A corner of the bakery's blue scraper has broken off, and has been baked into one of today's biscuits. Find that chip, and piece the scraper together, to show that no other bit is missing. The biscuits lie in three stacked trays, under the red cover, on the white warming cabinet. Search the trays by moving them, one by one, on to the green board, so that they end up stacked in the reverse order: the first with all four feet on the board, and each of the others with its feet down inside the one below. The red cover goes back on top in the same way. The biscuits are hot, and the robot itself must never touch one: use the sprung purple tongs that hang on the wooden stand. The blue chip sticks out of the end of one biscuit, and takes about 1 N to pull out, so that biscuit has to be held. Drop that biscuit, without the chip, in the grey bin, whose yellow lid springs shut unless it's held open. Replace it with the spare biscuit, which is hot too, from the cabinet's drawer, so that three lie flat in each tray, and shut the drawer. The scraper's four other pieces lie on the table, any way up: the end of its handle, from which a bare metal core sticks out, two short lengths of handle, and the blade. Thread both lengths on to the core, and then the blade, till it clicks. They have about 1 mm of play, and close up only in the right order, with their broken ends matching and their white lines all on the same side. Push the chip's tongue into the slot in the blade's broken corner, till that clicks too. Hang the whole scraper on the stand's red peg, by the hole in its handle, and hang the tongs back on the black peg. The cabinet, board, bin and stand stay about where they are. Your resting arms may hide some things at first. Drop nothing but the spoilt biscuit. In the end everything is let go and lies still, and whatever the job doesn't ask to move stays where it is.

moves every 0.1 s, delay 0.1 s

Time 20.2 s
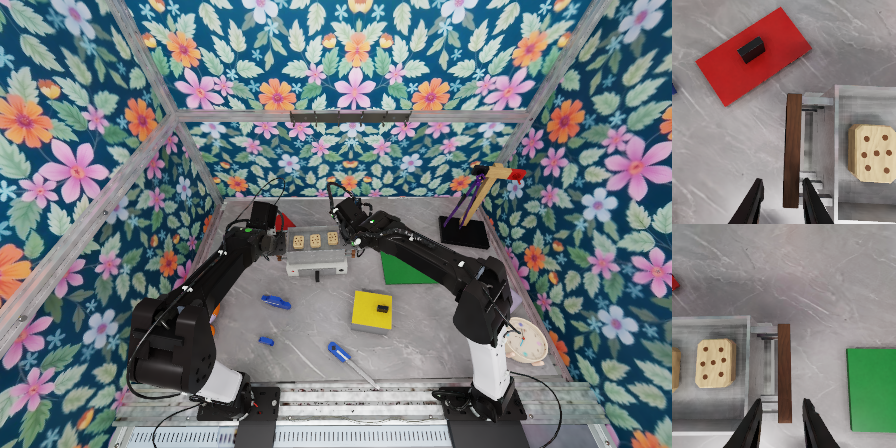C550 R513661369496582558600501505029 L449666364495584554600500508030

R499503499 L503484502505502500500
R499502499 L503484502505502500500
R499502499 L503484502505502500500
R499502499 L504484502505502499500
R499502500 L504484502505502499500
R499502500 L504484502505502499500
R499502499 L504484502505502499500
R499502500 L503484502505502499500
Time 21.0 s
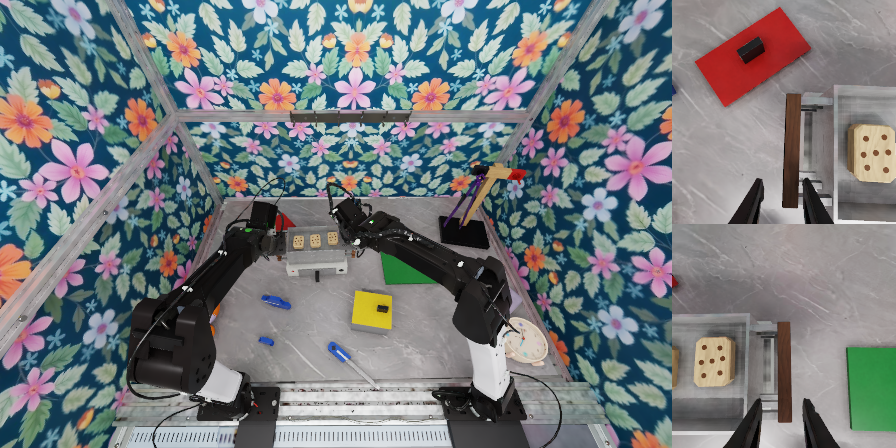C550 R513662369496582557600501505029 L450666364495584554600500508030

R499502499 L503486502504502500500
R499502499 L502490502503502500500
R499502499 L502494502
R499502500 L502494502
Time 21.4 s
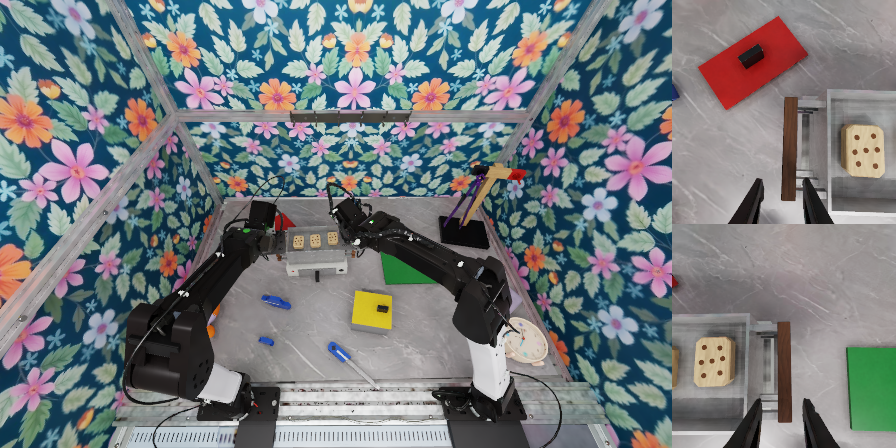C550 R513662369496582557600501505029 L450664364496583556600500507030

R499502499 L502494502
R499502500 L502494502
L501494502
L501495502
L501495502
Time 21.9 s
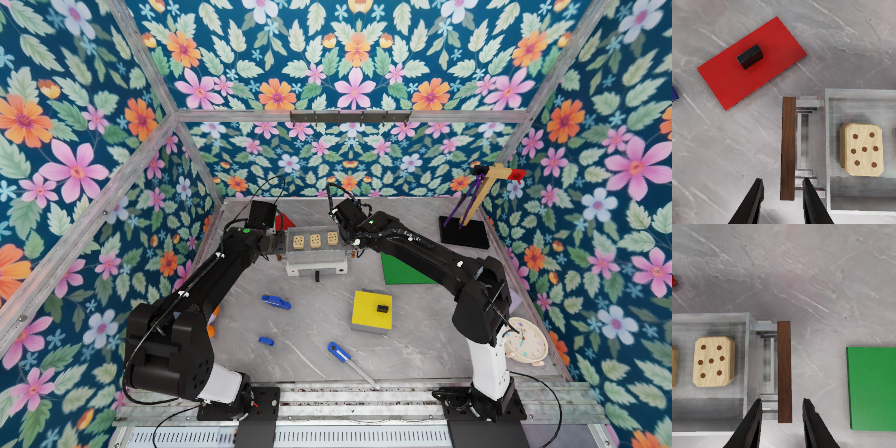C550 R513662369496582557600501505029 L450663364496583556600500506030

L501495502
L501496502
L500496502
L500495502
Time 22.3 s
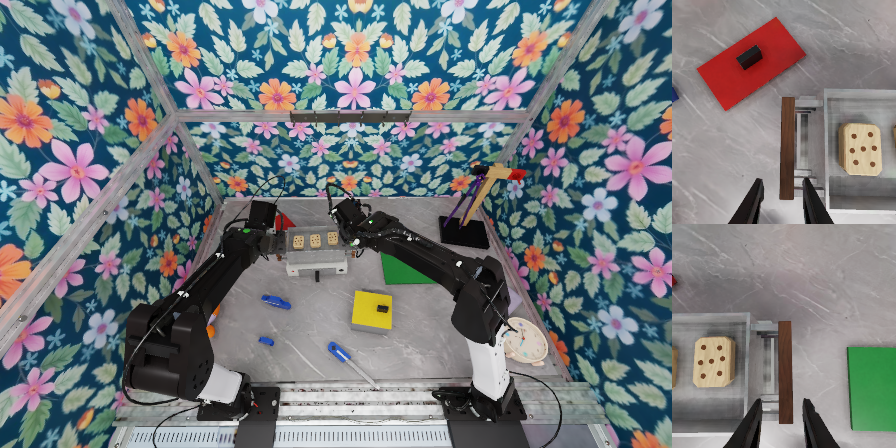C550 R513662369496582557600501505029 L450663364497583556600500506030

L500496502
L500496502
R502505507 L500502508
R503510513 L499507512
R504511514 L499510513
R503511515 L499515514
R503507516502501501500 L499518513
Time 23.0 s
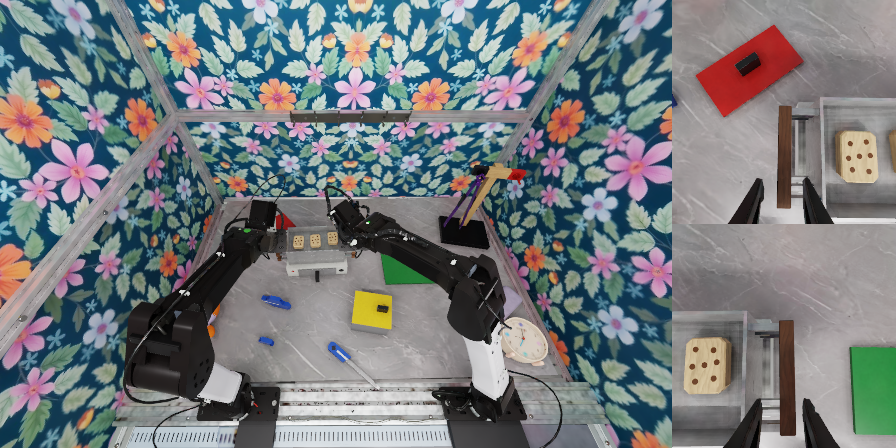C550 R513666370497583556600500505029 L451663366497581558600499505030

R502507515 L499518512
R501506513 L499516509
R501504512 L498514508
R502503512 L497515508
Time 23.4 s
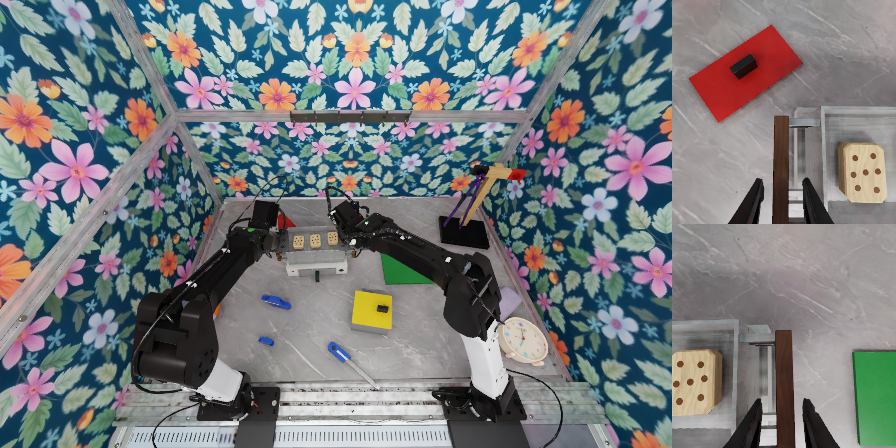C550 R513669372498583556600500504029 L451666369498581559600499505030

R502504513 L497518508
R502505513 L497519507
R502504511 L496517506
R501501509 L496514504
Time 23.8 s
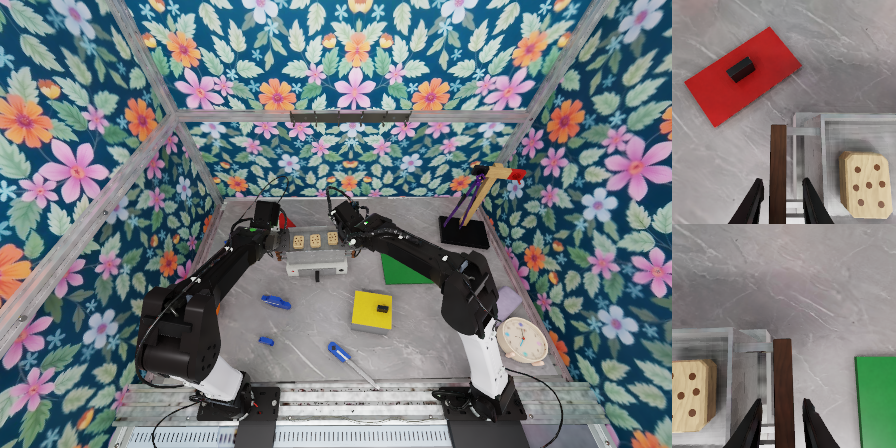C550 R513671374498583556600500504029 L452668371498581559600499505030

R501498507 L496512502
R502498507 L495512501
R502498506 L495512501
R502498506 L495512501
R502498506 L495512501
R502498506 L495513501
R502498506 L495513501
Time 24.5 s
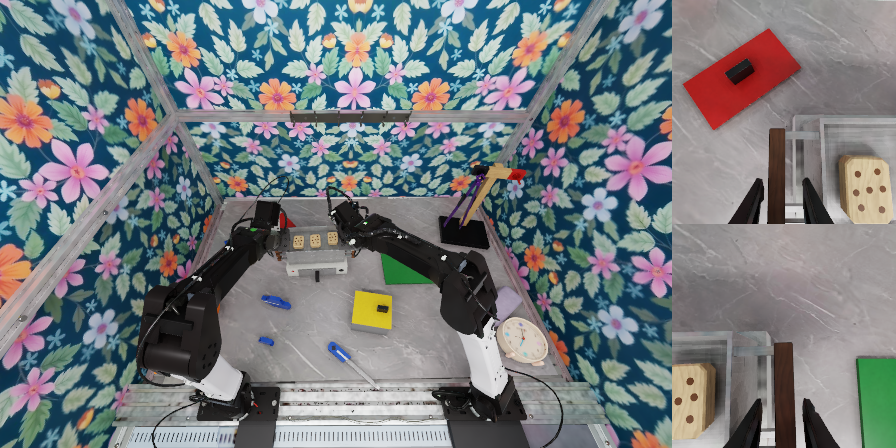C550 R513671375498583556600500504029 L452668371498580559600499504030

R502498506 L496511500
R502498506 L496508500
R502499506 L496508500
R502499505 L496508500
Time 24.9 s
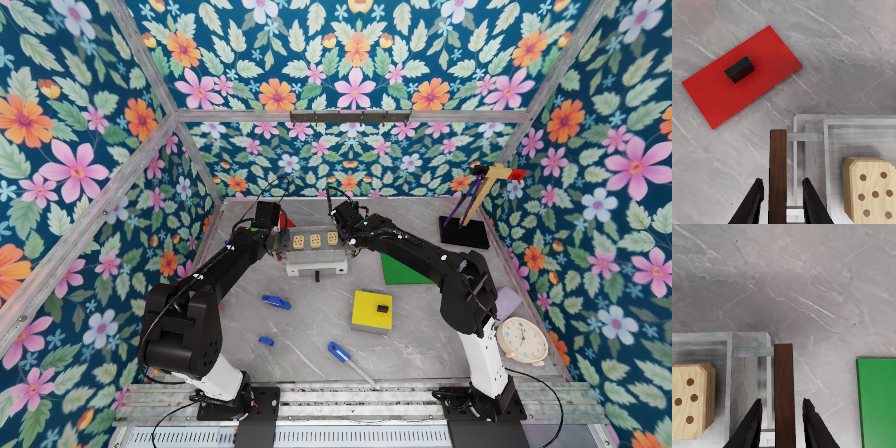C550 R513671375498582557600500504029 L451669372498581559600499505030

R501499504 L496508500
R501499502 L496508500
L496508500
L497507499
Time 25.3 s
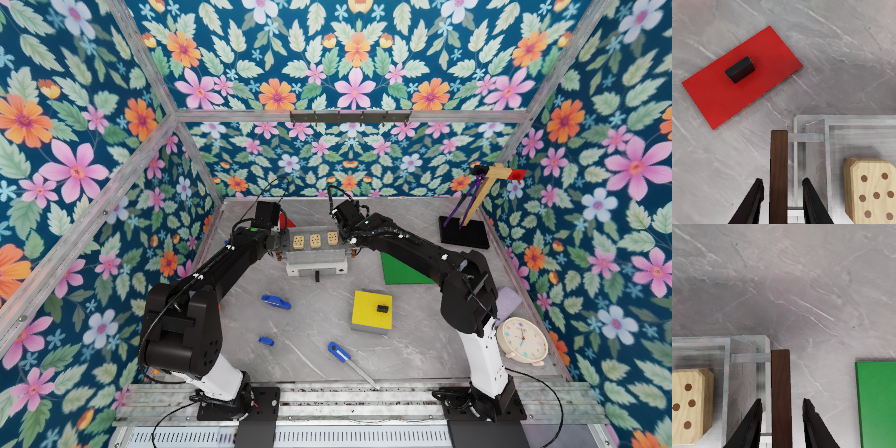C550 R513671376497582557600500504029 L451669372498581559600499505030

L498506499
L498506499
L498506499
L498506499
